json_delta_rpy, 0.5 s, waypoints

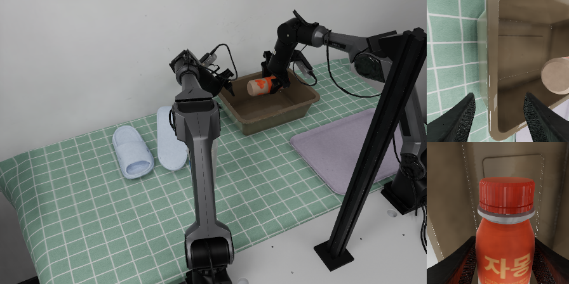R 472 -151 124, 24 7 -97, -97 6 -24, 50. L 468 19 127, 9 -60 -80, 0 -80 60, 49. Camera -393 477 872, 65 -32 -69, -44 -90 0

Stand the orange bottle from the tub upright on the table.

{"right": {"position": {"x": 0.3, "y": -0.4, "z": 2.4}, "rotation": {"roll": 0.0, "pitch": -0.2, "yaw": -0.1}, "grip": 0.09}, "left": {"position": {"x": 10.3, "y": 3.5, "z": -12.0}, "rotation": {"roll": 0.0, "pitch": 0.0, "yaw": -1.0}, "grip": 0.50}}
